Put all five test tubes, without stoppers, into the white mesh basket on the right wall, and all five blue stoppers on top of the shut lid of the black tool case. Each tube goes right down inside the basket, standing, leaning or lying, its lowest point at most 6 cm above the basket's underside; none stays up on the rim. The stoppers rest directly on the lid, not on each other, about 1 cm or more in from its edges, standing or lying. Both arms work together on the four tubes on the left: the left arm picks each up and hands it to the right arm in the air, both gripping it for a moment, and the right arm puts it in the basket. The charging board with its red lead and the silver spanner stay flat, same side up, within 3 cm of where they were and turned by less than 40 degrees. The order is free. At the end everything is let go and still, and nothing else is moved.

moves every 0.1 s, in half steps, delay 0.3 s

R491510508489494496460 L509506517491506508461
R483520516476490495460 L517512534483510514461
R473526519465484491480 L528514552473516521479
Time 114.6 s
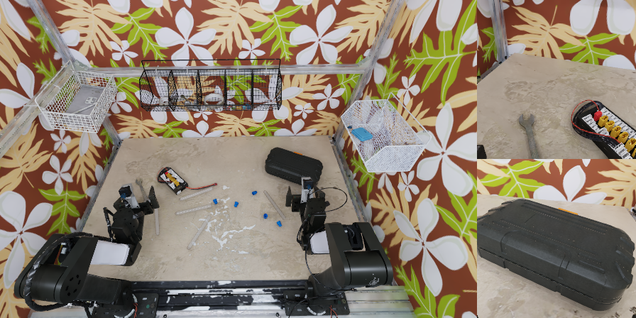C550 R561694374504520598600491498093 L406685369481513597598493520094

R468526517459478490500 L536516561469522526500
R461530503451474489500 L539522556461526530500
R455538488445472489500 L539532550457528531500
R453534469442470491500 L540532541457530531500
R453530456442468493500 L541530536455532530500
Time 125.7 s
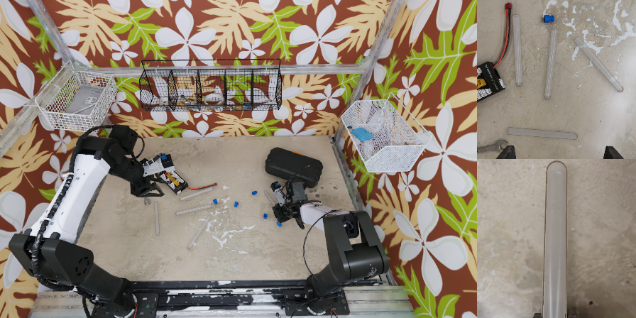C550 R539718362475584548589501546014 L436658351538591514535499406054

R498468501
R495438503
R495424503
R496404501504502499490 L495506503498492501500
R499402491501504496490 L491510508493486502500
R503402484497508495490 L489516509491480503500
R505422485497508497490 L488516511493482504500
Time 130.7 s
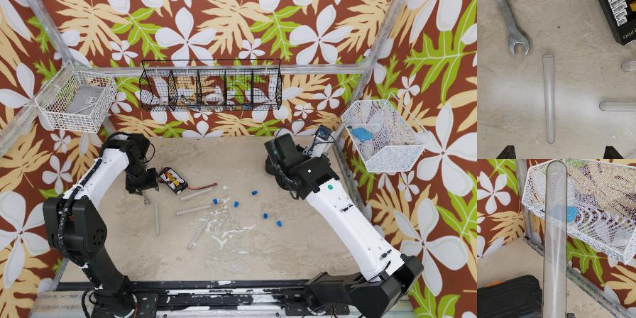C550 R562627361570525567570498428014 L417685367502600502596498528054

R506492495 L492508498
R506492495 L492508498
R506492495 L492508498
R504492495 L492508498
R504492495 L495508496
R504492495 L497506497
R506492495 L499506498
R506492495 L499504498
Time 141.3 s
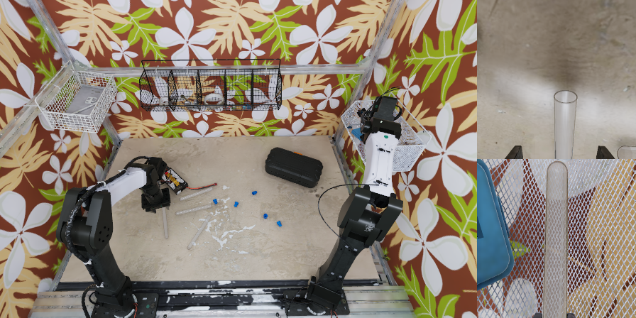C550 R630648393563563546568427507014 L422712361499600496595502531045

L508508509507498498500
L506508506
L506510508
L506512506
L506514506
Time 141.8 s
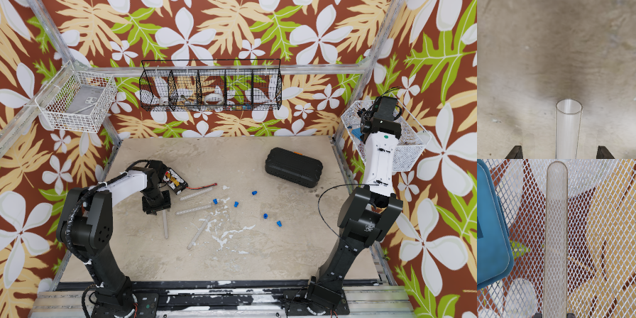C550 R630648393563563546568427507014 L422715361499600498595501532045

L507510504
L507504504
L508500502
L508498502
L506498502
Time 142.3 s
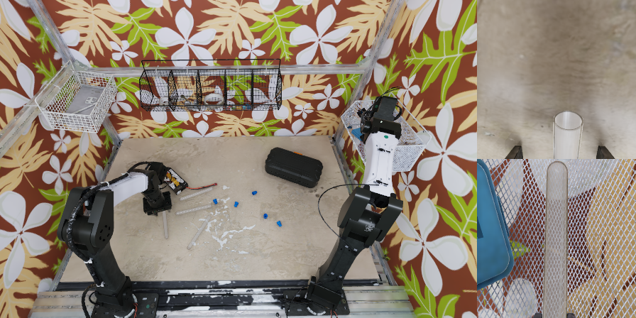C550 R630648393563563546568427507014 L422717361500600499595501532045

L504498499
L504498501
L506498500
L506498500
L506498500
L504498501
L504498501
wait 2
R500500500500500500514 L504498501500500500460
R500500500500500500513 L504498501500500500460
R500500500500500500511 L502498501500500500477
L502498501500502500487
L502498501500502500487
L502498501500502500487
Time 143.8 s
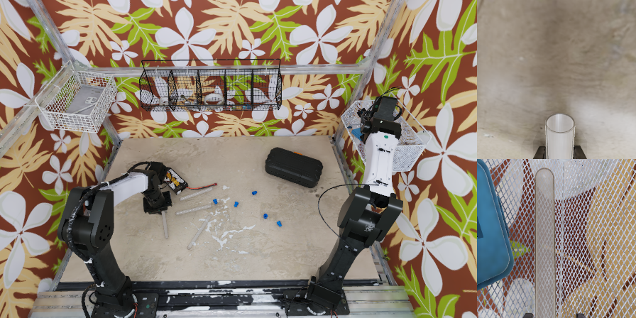C550 R630648393563563546568427507025 L422717362500600500595500533014

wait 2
R491462501504500495500 L503462503502500499490
R484426504508500488500 L506424506
R450402506511496485500 L528398525516494496490
R419402506509494484500 L551384545531490493490
R395440501502490488500 L562406542536486490490
R394458490500490492500 L561432540535484490490
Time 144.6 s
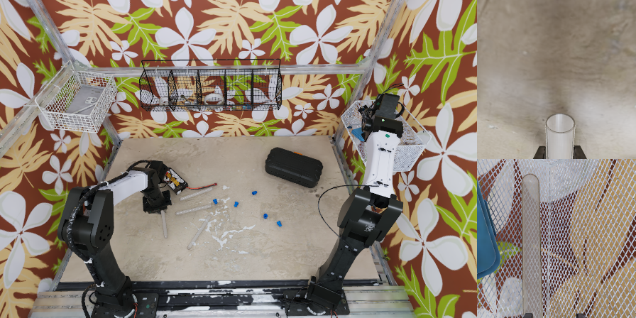C550 R630642393564559548566425504025 L422714362500600499594501533014

R406464478502494494500 L554452544533482489490
R441474475 L538464541528484490490
R440482477501498498500 L541458544531484489490
R432492477500496500500 L547452546534484485490
R415494476500492500500 L559448547539484483490
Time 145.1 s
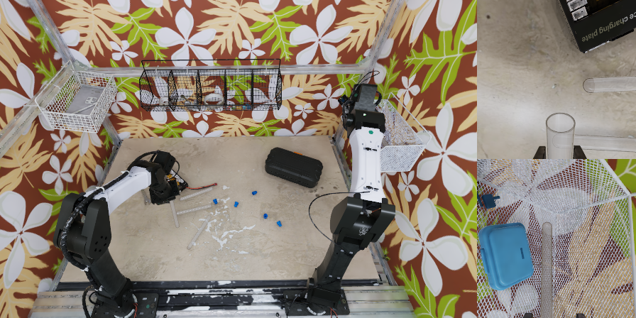C550 R610633397562554557561421508025 L433703368504599514592491537014

R431488479 L546450539534488485490
R434486476501494502528 L547450537532486483490
R433494473500492506528 L548448536533486481490
R417504470497488510514 L558444537534484477490
R432504475498490508500 L548446529531488482490
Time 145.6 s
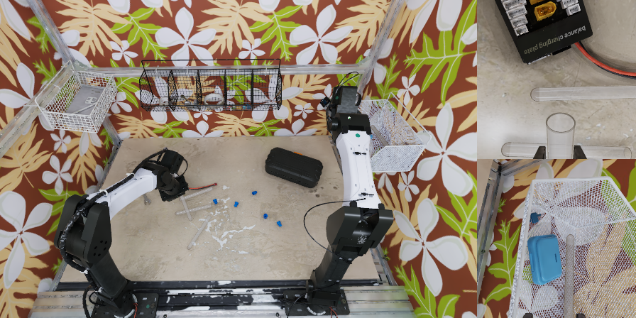C550 R596632395558554561560421513032 L442699373509596528589479542014

R432508475496486513500 L553438533532486478490
R430516474494482519500 L557434532533486475490
R422522474491478522500 L562432530534486471490
R416526474489476528500 L571424526535486467490
R416530472488476532500 L576416525536486463490
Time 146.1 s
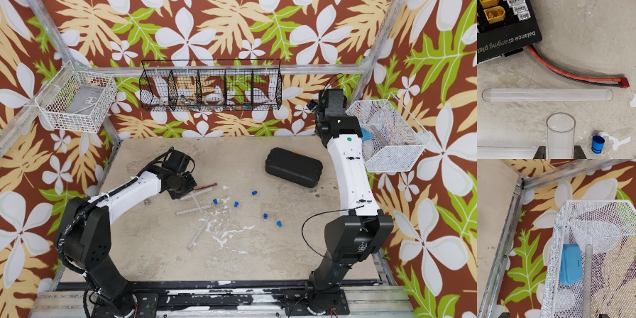C550 R584633393550557565562424519053 L452695377516590540583466544014

R429528474487480528500 L566420524534486464490
R424530468484478531500 L567414521533486462490
R421528465484476533500 L568410519532486457490
R428524463485480529500 L562412517529488461490
R423522458484480533500 L566406510530490457490
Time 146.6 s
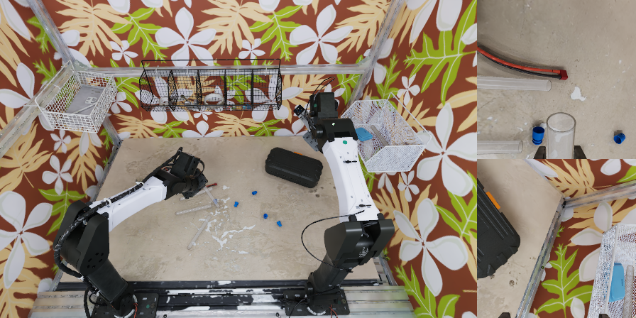C550 R570639390531567567569435532053 L465688379527581553574448543014

R419522452481478534500 L567400506529490454490
R428520455482480530500 L560406504527492458490
R425520450480480531500 L561400500526492456490
R421520444479480535500 L562394496525492451490
R429516447480482531500 L554402496522492455490
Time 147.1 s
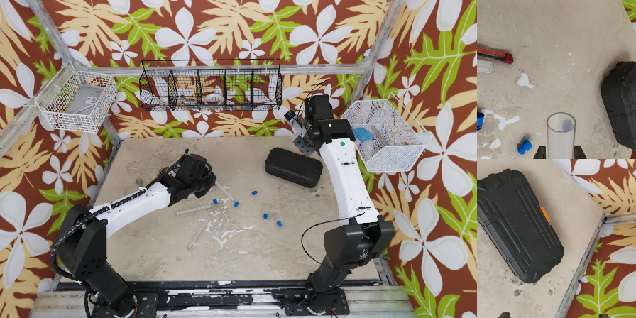C550 R558643386511576564574451546053 L477680378539569561559430540014

R425514439477482533500 L555394490523494453490
R422512434475482534500 L557390486522494448490
R431510439478484531500 L546398487520496454490
R427508432475482534500 L538396486520496454490
R423506424472482537500 L527394487522496456490
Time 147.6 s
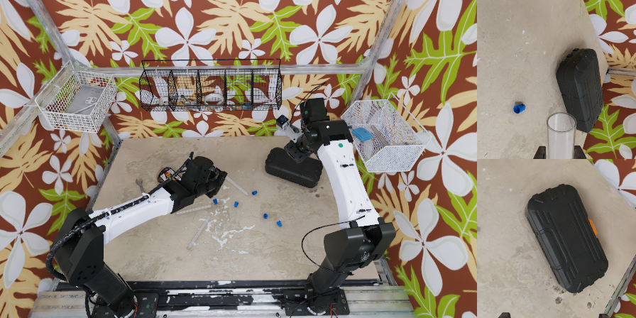C550 R547646380490582557575469558053 L488671376550555567542417537014

R435504432476484530500 L517404491519496464490
R431500424471484533500 L511424497516498476490
R428498419469484534500 L505448506511498485490
R438496429472486529500 L500458506509498490490
R432498427472486531500 L501456504509498490490
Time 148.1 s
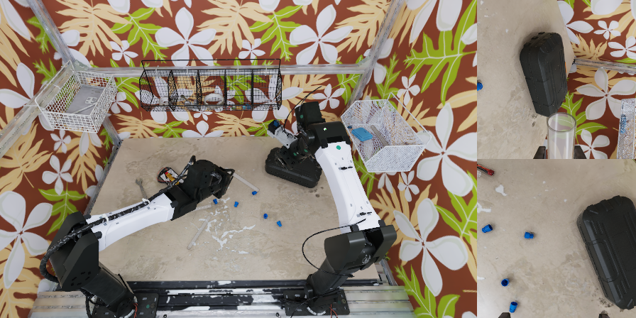C550 R535648372470584546573489568053 L494662373558542570526409533014

R427502423469486534500 L501456504509498490490
R432504429472486531500 L501458504509500490490
R435520447476490524500 L501458504511500491490
R442530463482494518500 L501458504511500491490
R446534477488496513500 L501458504511500491490
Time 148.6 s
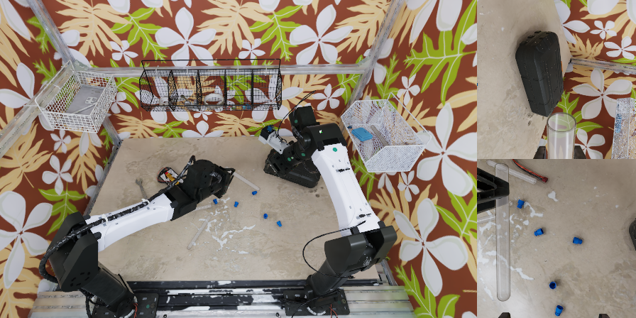C550 R524649363453582531567511573053 L494662373558541570525409533014

R458520487495498511500 L501458504511500491490
R464510495499498510500 L501458504511500491490
R470504497500498508500 L503458505509500490490
R472504496500498508500 L501462502509500492490
R475506492498498506500 L501468502506500494490
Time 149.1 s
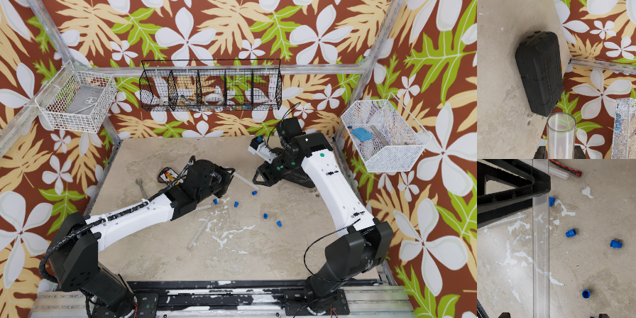C550 R515657358447582522564522574053 L494662373558541570524409533014

R478506491496498505500 L502472501506500495490
R480504490 L500472500506500495490
R480506492 L500474500506500495490
R480510492 L499474502506500495490
R480508490 L499474502506500495490
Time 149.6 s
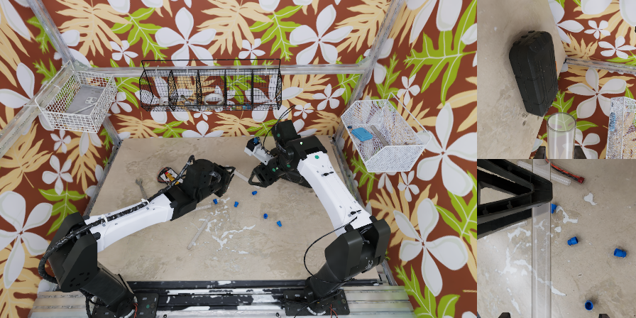C550 R512659359445581522563523574053 L495660373559539571523408532014

R486506491 L499474502506500495490
R488502490 L500474500506500495490
R491500489 L502476501506500495490
R491500489 L502478501506500495490
R491500487 L499482502
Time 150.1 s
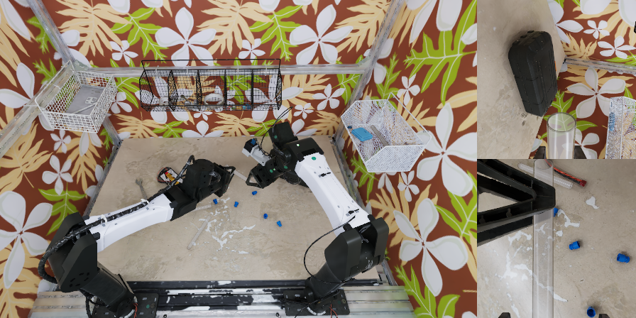C550 R510661360444580523563523574053 L495660373559539571523408531014

R491500487 L499484502
R491502487 L499486502
R491500487 L500486500
R491502487 L500486500
R491500487 L500486500
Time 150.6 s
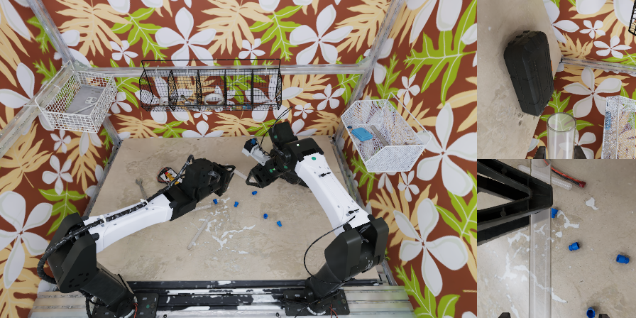C550 R510661360444580523563523574053 L495658373559537571522407530014

R491502487 L499486502
R491502487 L499486502
R491502487 L499486502
R492502485 L500488500
R492502485 L500488500
R493500488 L500488500
R495500488 L500488500
R495500488 L499490502
R495500488 L499490502
R495498488 L499492502
R495500488 L500494500
R495500488 L500494500
R495498488 L499494502
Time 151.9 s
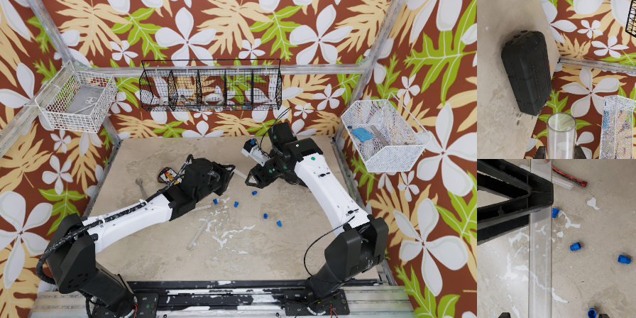C550 R510661360444580523563523574053 L495657373560536572521407530014

R495500488 L499494502
R495498488 L499496502
R495498488 L502496501
R495500488 L502496501
R495498488 L502496501
R495500488 L499496502
R495500488 L499496502
R492500485 L499496502
R486500483 L499496502
R488500484 L499496502
R491496487 L499496502
R497496491 L502496501
R499494491 L502496501
R499494491 L500496500
R497496491 L499496502
R497494491 L499496502
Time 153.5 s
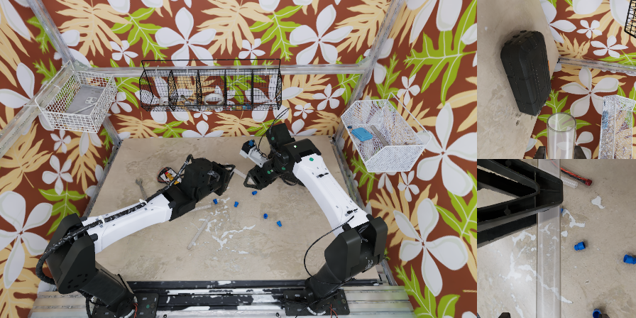C550 R509662359444580521563524574053 L495657373560536572521407529014

R497494491 L499496502
R499494491 L502496501
R499494491 L502496501
R499494491 L502496501
R499494491
R497494491
R499494491500500500460 L502496501
R499496491500500500460
R500496494500500500466
R502500494500500500485
R502500494498500499487
R500500494498500499487
R502500494498500499487
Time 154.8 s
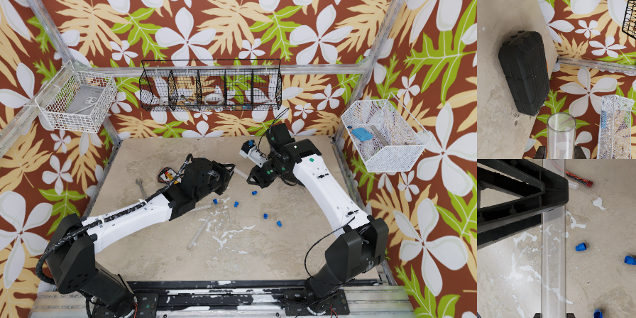C550 R508661358444580522562524574014 L495656373560535572521406529014

R502500494
R500500494
R500500494
R502500494
R502500494
R502500494
R502500494
R502500494
R502500494
R502500494
R502500494
R501500496
R501500496
R501500496 L500502500498500501531
R501500496 L500502500498500501531
L500502500499500502524
L499508498
L499510498
L499510498
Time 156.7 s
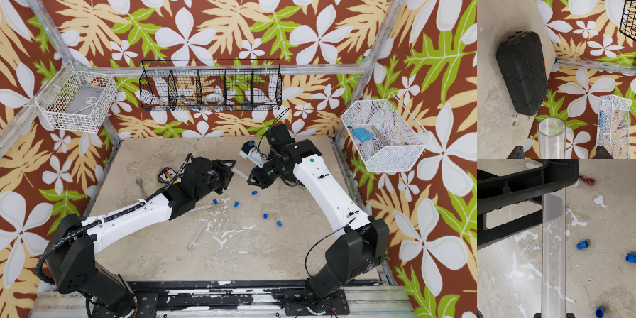C550 R508661358444580521563525574013 L495655373560535572520406528043

R517498526502502499490 L482504476
R535498549506502495490 L465496451498502506500
R543498559507502496490 L457494443498502508500
R554502569512506487490 L458516439498508520510
R560506564515506479490 L467548444498512533510
R557502559518508476490 L473578452494514540506
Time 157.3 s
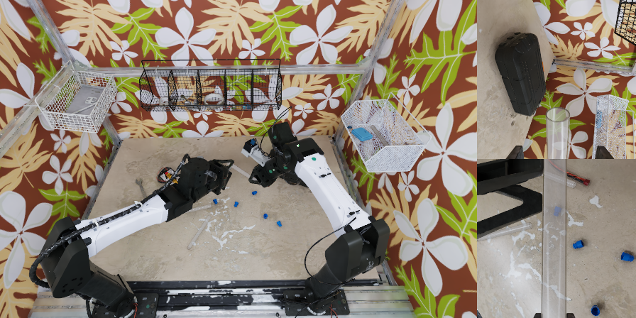C550 R511660360444580523564523573013 L492653371559533573519406527044

R566498564521510471490 L474594454494516546500
R576498567523514467490 L476590455497518549500
R569498563520512470490 L479576458499518544500
R575496563520516469490 L477572458499520544500
R579492564521516467490 L475574459499520546500
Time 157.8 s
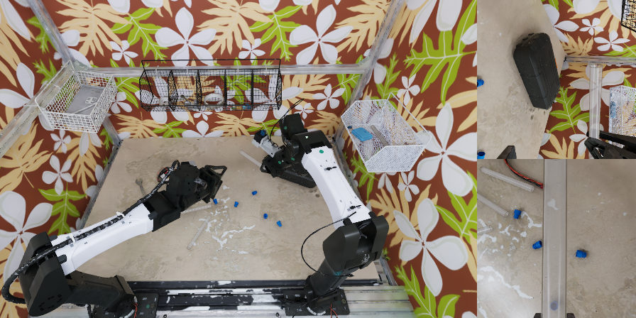C550 R521658370454582534570509571013 L486655363558539571532408524054

R574492560520516469490 L475572459499518544500
R579486562523516467490 L474576456499520546500
R586484562521518465490 L470578455499522546500
R578482560520518469490 L471572458497522543500
R582476559521518467490 L469572457497522543500
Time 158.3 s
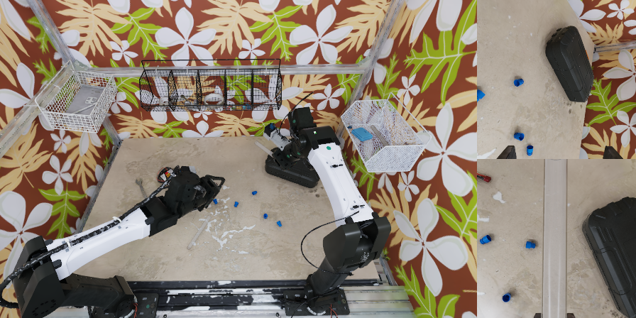C550 R534655377472584547576490564013 L483662358555550567552417519054

R587474556521520465490 L468574455497524545500
R584476553518520468490 L470572455497524543500
R589472550519522466490 L467574452497524543500
R592468547517522465490 L465574451497526543500
R587470543516520467490 L464570453496524541500
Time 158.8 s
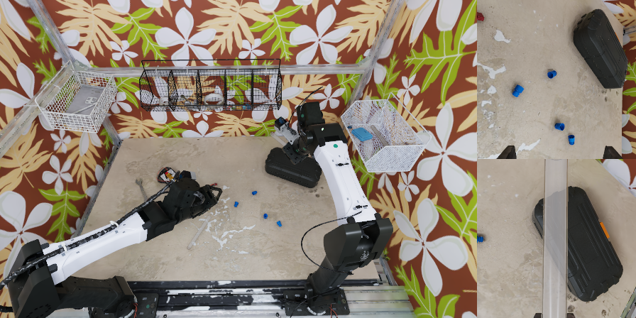C550 R547651383491581558579470554013 L479670353550559563570429511054

R590464540517522465490 L462568453495526542500
R594462535515524465490 L461568450495528542500
R588462533514524467490 L463568451496526541500
R593460531514526467490 L461568450494526540500
R598462530512526468490 L461566450494528540500
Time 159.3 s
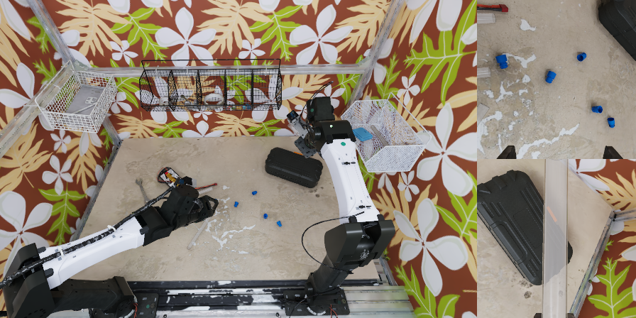C550 R561645387512576564578453541013 L475678347546568558583444501054

R602462529512528468490 L458566452494528540500
R606464528509528469490 L457566449494528540500
R607470527508528473490 L457564449492528539500
R609472527506528475490 L455562449492528539500
R585478524506522481490 L461554457492522533500
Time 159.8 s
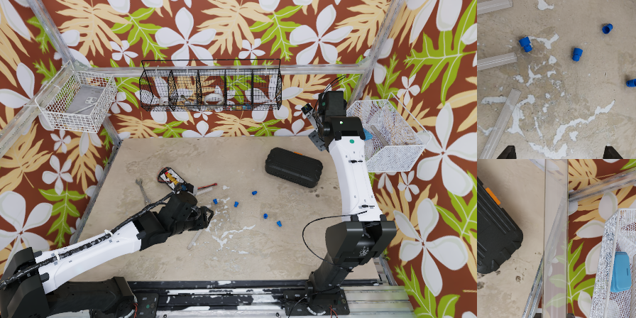C550 R577637389533568565574438527013 L471684342540575552591460489054

R585486524503518484490 L461554457492522533500
R589492523502518488490 L459556456492524533500
R605494526502520488490 L455560450491526537500
R585500522501516490490 L459552456493522531500
R582508519499514491490 L457550455493524531500
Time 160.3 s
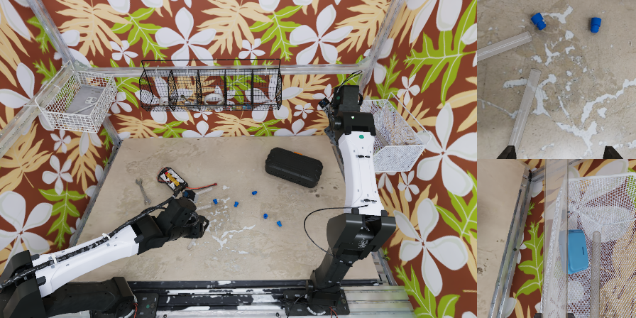C550 R592633391548563561570431516013 L466690337535581547594473477054

R586508518500514494490 L455552455492524533500
R599508520502516494490 L450556451489528534500
R582510519499512496490 L457550457491522531500
R576524517498508499490 L457560457489522530500
R573532516498506501490 L458568460489522530500
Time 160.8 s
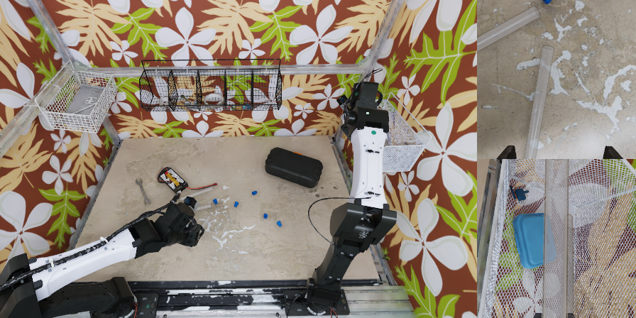C550 R608633391556562556570429509013 L462694332529585543593485466054

R571538513495506503490 L458572460489522530500
R562546515495506503490 L468574469489516524500
R545548518497502503490 L477572480490512518500
R531546516496500505490 L483570486492508512500
R524536516 L487554488493506510500
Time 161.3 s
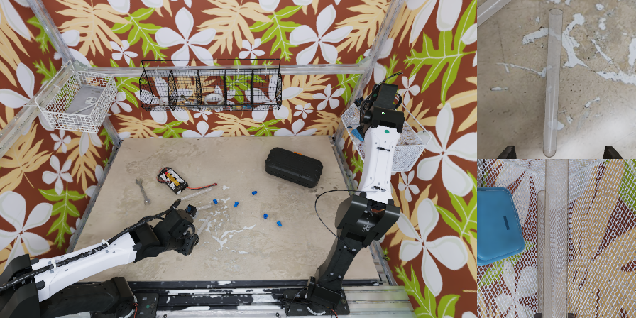C550 R622637390559564550571430505013 L457701328523589539590496456054

R524528516 L491546489494504506500
R524532516498500501490 L492542491494504506500
R523536513 L487546488492502506500
R523528513 L485546487491502508500
R523532513498502501490 L483546486491502508500
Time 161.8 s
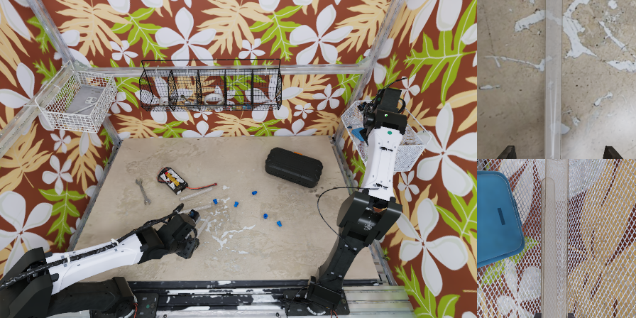C550 R624643391557567548574433506013 L457708327522590537588498453054

R524526511 L485546487489502507500
R524522511 L482544484489502507500
R523522513 L482538482489502507500
R521518513 L483534480489502507500
R519508512 L483532480489502507500
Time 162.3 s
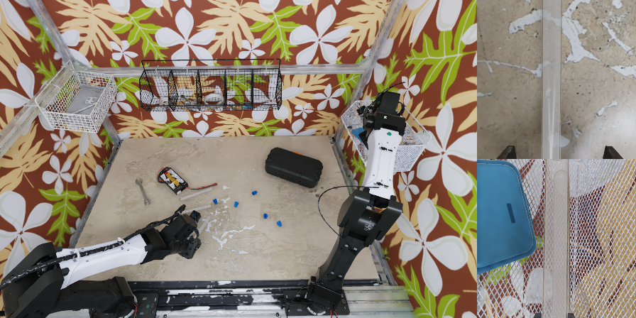C550 R625646391555569546575435508013 L458712328522590538589498454054

R519508512 L481532480489502507500
R519510512 L480532477489502507500
R519510512 L480532477489502509500
R519510512 L480532477489502509500
R520510510 L480530477489502509500
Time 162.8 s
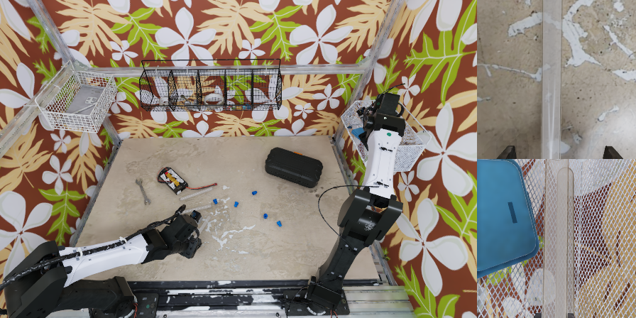C550 R625648391555570546576435508013 L458712329522590538589498454054

R520510510 L480530477489502509500
R520510510 L480530477489502509500
R520510510 L480530477489502509500
R520510510 L480530477489502509500
R520510510 L481528480489502507500
R520510510 L486520483492502506500
R516510509 L490512491494502505500
R512514510 L494506494
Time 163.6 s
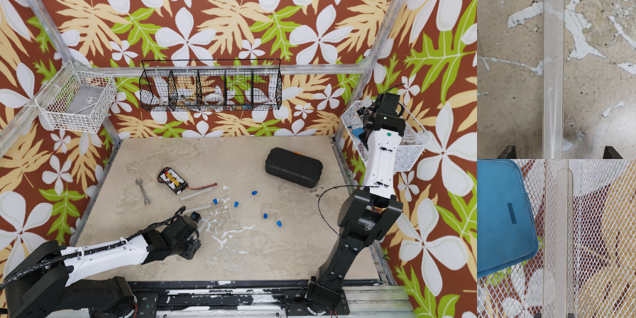C550 R626648391555569546576435508013 L457714328521591537589499454054

R506514508 L494506494
R503510505 L493506496
R502504501 L493506496
L495506496
L495504494
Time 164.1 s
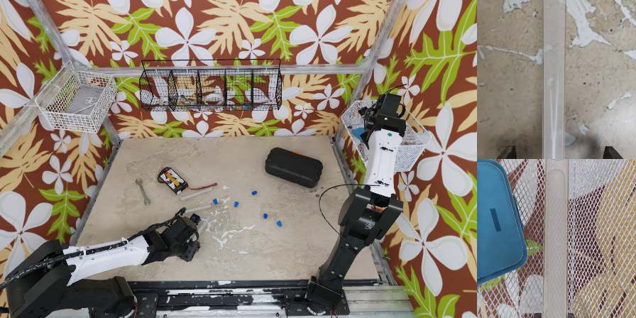C550 R628648392556568547575434507013 L456716327520592535588499453054

L495504496
L495504496
L495504496
L495504494
L495504496
L495504496
R500502500498500501514 L495504496498500501460
R500502500498500501514 L495504496498500501460
R498500499498500501512 L495504496498500501465
R497494497 L495504496498500501485
R497488495 L495504496498500501488
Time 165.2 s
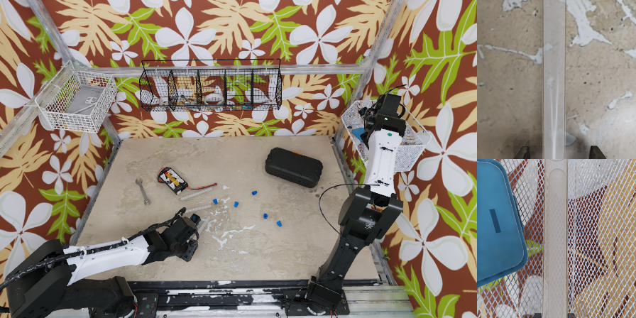C550 R628649392556569546575434507020 L456716327520592535588499453025

R497490495 L495504496498500501488
R497490497 L495504496498500501488
R497490497 L495504496
R497490497 L495504496
R490462497506500495500 L496466499499502502490
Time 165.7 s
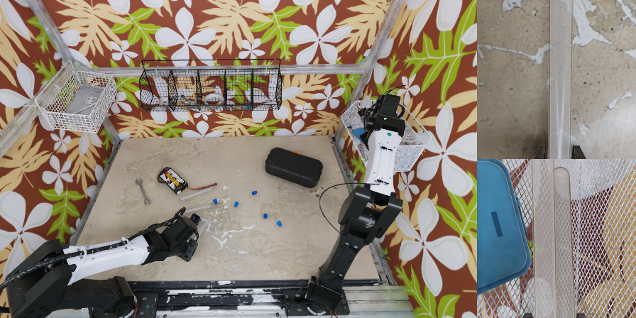C550 R628650393556569546575435508026 L456716327520592534588498453013

R484432499509500490500 L496430501
R458408502513496485500 L512400510502516501490
R437398502514494483500 L532382525510528495490
R409426497506490487500 L540410527512536495490
R399438488505490491500 L539442522511540497490
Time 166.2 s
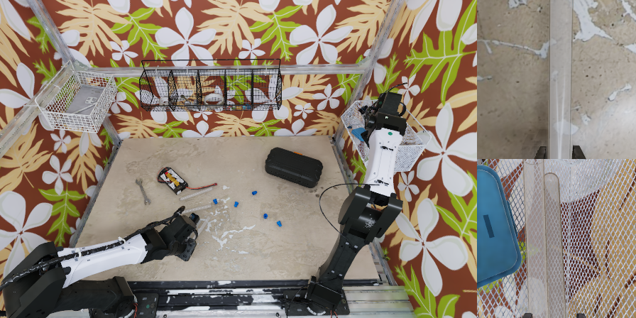C550 R628646393557567548574433505026 L455712327519592533588499452013

R413442475506492494500 L536464517511538497490
R416448468506494494500 L541466523514538496490
R416456466507494496500 L549460532517538493490
R420462469507494498500 L553454537520536489490
R415466470508492500500 L558448543525536487490
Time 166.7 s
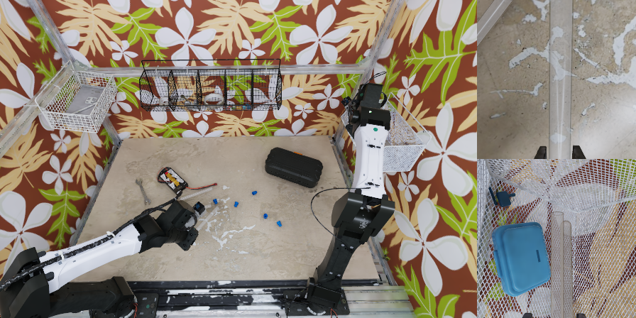C550 R612638397555563555570429511026 L460699331527590534577501437013

R415468470508490502500 L560446543527538487490
R422472468508490502500 L556446542525536487490
R418474467506488508527 L558444543527536487490
R416482466505486512527 L558442543529536486490
R420484467504486514514 L557444540529534486490
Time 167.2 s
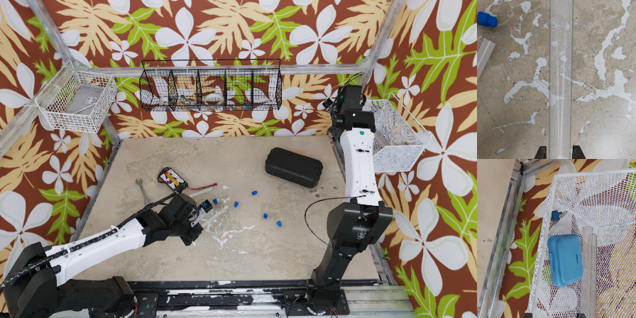C550 R595637395549563560568429518026 L466696335535587534563505422013

R415496463500482519500 L557440545531536487490
R411502462499480525500 L558436549534538485490
R427500465499482523500 L552440543529532486490
R423502464496480528500 L554436544534534485490
R417504462494480532500 L557434545538538486490
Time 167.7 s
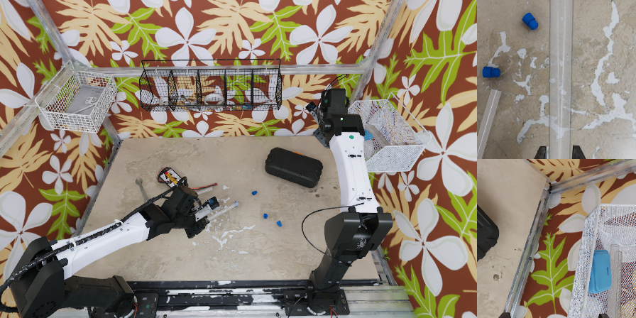C550 R580639393538567564570434527053 L472692340544583535546513412013

R405508454491476535500 L560428550542542486490
R397510447488474538500 L561424554546544487490
R397508441486474540500 L559420554548544486490
R398506437486476540500 L558420551550544486490
R400506432483476541500 L556420549552544487490
